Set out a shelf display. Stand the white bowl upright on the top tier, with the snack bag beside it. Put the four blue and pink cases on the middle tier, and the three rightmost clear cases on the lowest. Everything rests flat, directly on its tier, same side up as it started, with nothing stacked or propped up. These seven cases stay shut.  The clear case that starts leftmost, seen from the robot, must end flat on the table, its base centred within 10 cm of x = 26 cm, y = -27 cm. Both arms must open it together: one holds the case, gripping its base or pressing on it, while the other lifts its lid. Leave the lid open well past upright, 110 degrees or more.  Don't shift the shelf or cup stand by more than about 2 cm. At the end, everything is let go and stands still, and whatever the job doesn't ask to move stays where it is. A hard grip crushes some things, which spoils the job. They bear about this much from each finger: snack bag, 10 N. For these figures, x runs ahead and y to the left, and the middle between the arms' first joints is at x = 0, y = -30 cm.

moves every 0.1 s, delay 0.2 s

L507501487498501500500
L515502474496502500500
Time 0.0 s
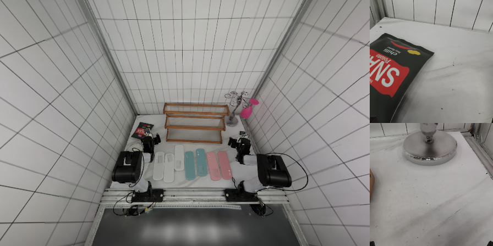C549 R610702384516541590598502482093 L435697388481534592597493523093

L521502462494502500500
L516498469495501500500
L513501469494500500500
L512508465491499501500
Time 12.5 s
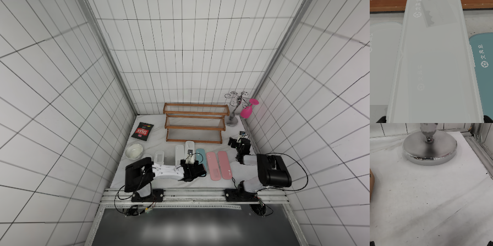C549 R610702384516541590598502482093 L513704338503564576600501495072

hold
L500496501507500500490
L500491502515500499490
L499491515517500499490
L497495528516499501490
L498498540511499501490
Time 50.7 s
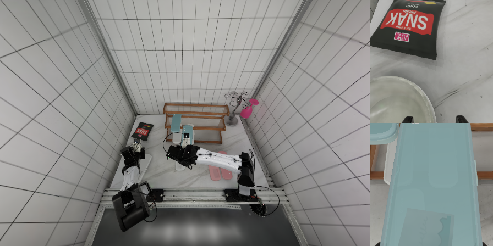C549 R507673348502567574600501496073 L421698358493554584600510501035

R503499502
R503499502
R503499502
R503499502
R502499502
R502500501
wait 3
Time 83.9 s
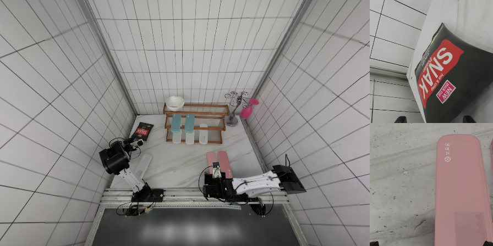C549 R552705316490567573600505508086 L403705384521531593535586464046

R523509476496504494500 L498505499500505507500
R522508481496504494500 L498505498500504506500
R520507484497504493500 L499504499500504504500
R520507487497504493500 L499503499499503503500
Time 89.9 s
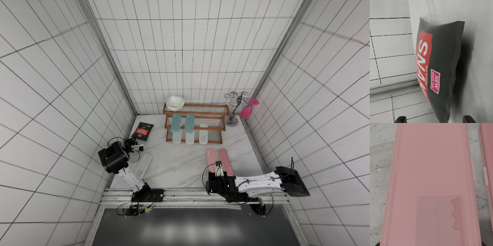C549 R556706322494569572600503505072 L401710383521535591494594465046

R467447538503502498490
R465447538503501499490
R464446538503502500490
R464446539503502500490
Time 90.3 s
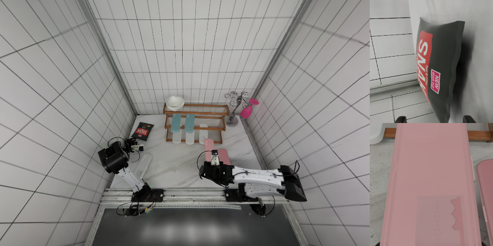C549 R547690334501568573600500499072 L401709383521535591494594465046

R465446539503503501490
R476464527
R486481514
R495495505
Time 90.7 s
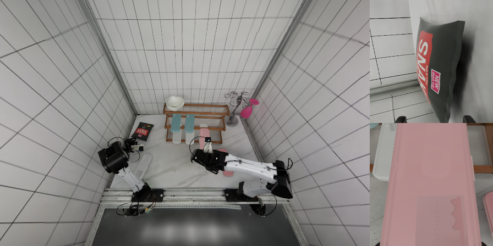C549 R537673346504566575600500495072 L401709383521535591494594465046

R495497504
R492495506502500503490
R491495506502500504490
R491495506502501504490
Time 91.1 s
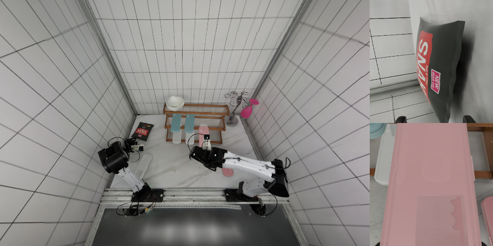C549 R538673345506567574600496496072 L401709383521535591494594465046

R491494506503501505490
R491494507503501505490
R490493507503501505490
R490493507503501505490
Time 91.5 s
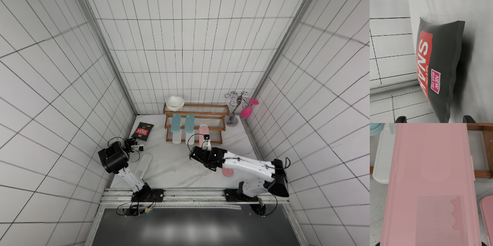C549 R538674345506568573600495496072 L401709383521535591494594465046

R490493507503501505490
R490493507503501506490
R489493507503501506490
R490493507503501505490
R490493507503501505490
R491494506503501505490
R491494506503501505490
R492494506503501505490
R490493521504501507490
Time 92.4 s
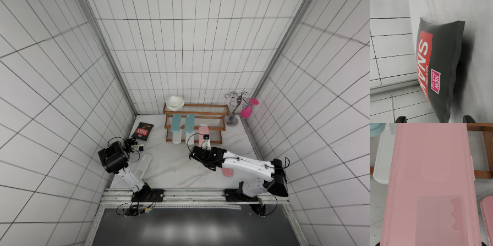C549 R538674345506568573600495496072 L401709383521535591494594465046

R489493536504501508490
R487493548505501509490
R484492537505499508490
R482492537505497508490
R484491541504497507490
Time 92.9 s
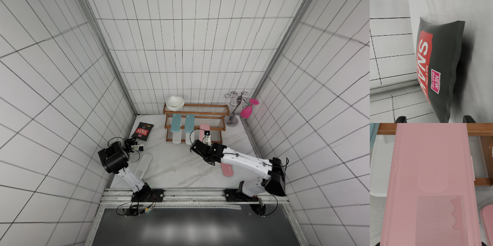C549 R540675356508568573600496492072 L401709383521535591494594465046

R485492546504498507490
R488493551504498507490
R486493550504497507490
R486491549505496507490
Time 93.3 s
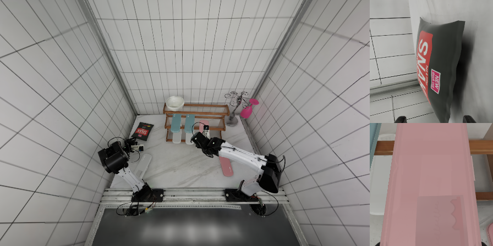C549 R540676366508569572600497492072 L401709383521535591494594465046

R485491551505497507490
R486492552505497506490
R486492548505497506490
R487499542504497506490
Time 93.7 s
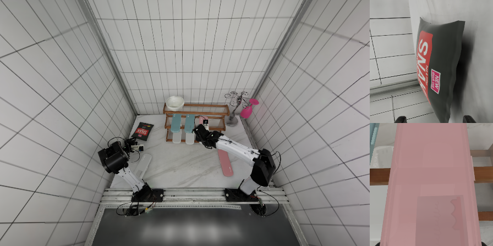C549 R540677380507570571600497492072 L401709383521535591494594465046

R488505536502497506490
R487510529503497507490
R487513523503498507490
R488509514503497506490
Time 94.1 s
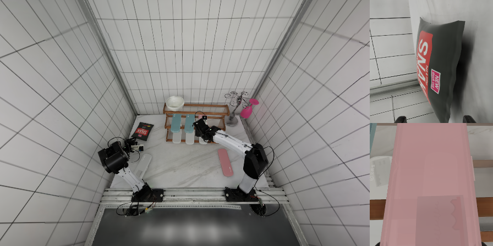C549 R540681389507571570600498493072 L401709383521535591494594465046

R489508510503498504490
R492507506502498503516
R493507505501498502516
R495507505501498502513
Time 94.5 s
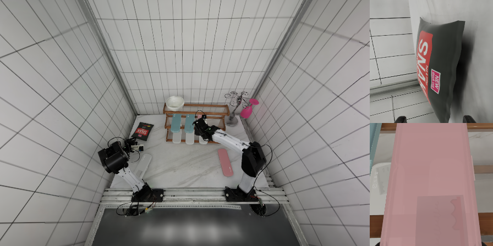C549 R538682391504570571600500494073 L401709383521535591494594465046

R495505505
R496498491501499501500
R495490479
R496487479
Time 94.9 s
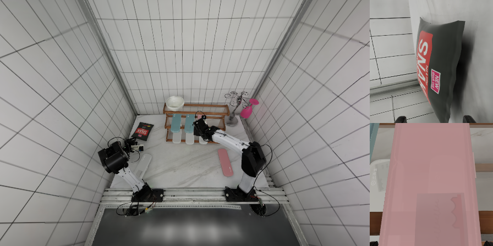C549 R539683391505571570600499495087 L401709383521535591494594465046

R496476473503500503500
R498469471504502503500
R500470468504502502500
R505477463503502502500
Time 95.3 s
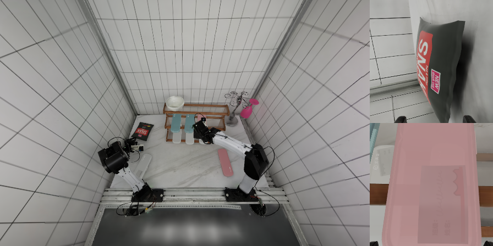C549 R538681382504573568600497497087 L401709383521535591494594465046

R511484461501503502500
R514489466501503502500
R520497472500503503500
R526507476499503503500
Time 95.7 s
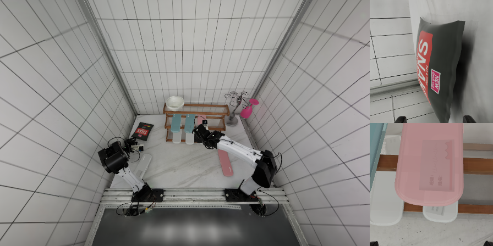C549 R539675370503574568600497498087 L401709383521535591494594465046

R530514476498502503500
R518508484499501504500
R517508486499500505500
R518510486498500506500
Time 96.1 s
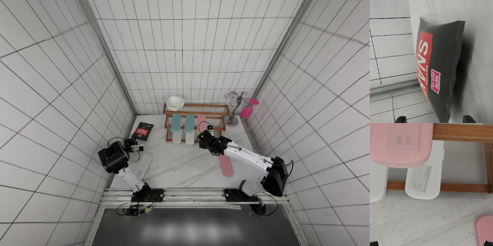C549 R549680360506576564600495497087 L401709383521535591494594465046

R525516481497499505500
R516509487499499506500
R514509487499498506500
R516512485498498505500
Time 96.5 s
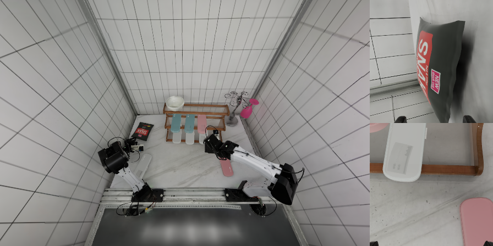C549 R558685354506580560600495496087 L401709383521535591494594465046

R522517481497498505500
R515511487499498505500
R515511486499497505500
R517514485498497504500
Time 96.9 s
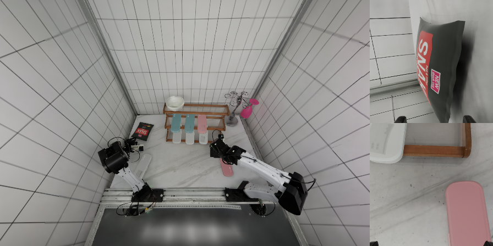C549 R566690348505582557600496497087 L401709383521535591494594465046

R522518482497497504500
R515513486498497504500
R511511488498497503505
R508510490498497503505
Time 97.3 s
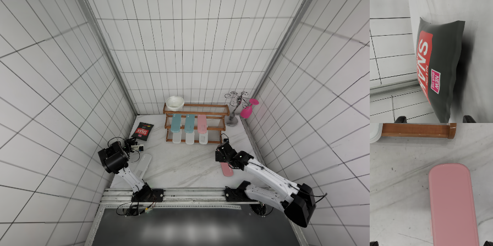C549 R575695342504584554600498497087 L401709383521535591494594465046

R509511490498497503500
R508509491499497503500
R505507494499497503500
R503506496500497503500
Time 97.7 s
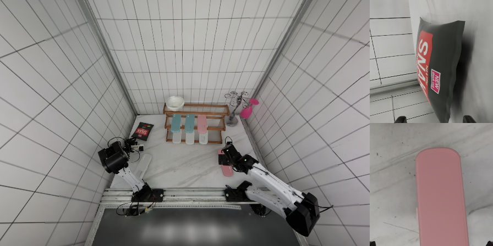C549 R579698338503586551600498498091 L401709383521535591494594465046

R502505497500498502500
R501505497500498502500
R501504498500498503500
R502505498500499503500
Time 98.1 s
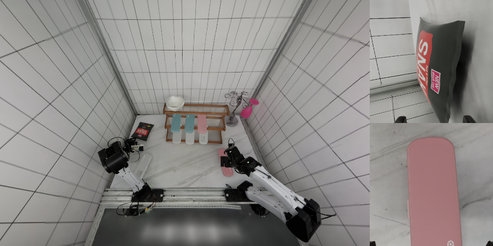C549 R582700336502587549600498499091 L401709383521535591494594465046

R500504499501498503500
R497502500501498503500
R496501502502498503500
R496500503502499503500
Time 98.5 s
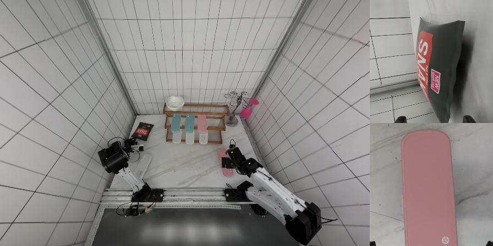C549 R583701335502588548600498499091 L401709383521535591494594465046

R496500504502499503500
R496500504502499502500
R495500504502499502500
R495500504502500502500
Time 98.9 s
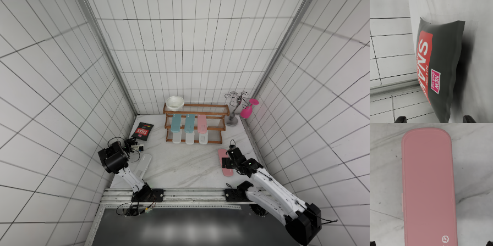C549 R583701334502588548600498500091 L401709383521535591494594465046

R496499504502500503500
R496499504503500503500
R496499504503500503500
R495499504502499502500
R496500504502500502500
R496499504502500502500
R495514502504498504500
R494528500505497505500
R494526501505497505500
R492523504506496506500
R489523508508495506500
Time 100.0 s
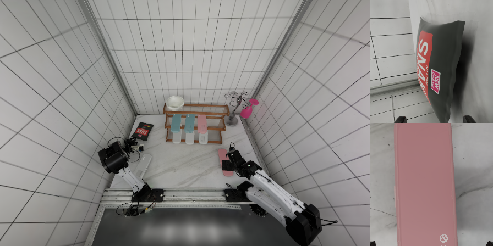C549 R585710331502589545600497501091 L401709383521535591494594465046

R490520507507496506500
R490520507507496505500
R489517511508497506500
R489516512508497506500
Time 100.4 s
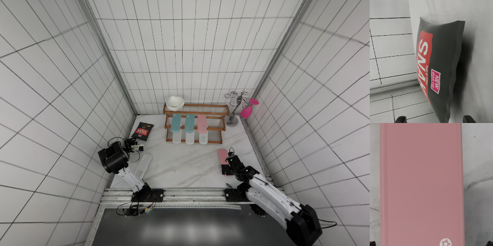C549 R585718329500589546600498503091 L401709383521535591494594465046

R489512512507498505500
R500500500500500500500
hold
R502500497
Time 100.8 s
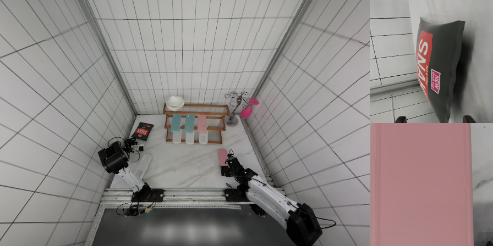C549 R585722330499588548600500504091 L401709383521535591494594465046

hold
hold
hold
hold
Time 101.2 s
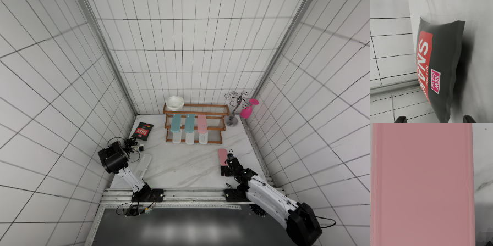C549 R585722329499588547600499504091 L401709383521535591494594465046

R500500500
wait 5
R497501501501499502500
R495502502502498503500
R495503501502499503500
R496505501502499502500
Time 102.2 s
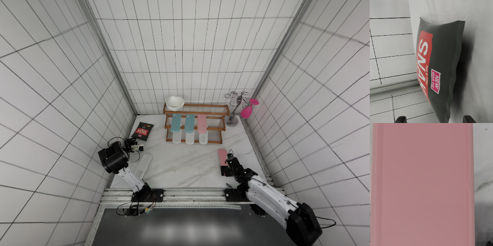C549 R585722329499588547600499505091 L401709383521535591494594465046

R496505501502500502460
R497505501501500502460
R498505501501500502477
R498505501501500502478
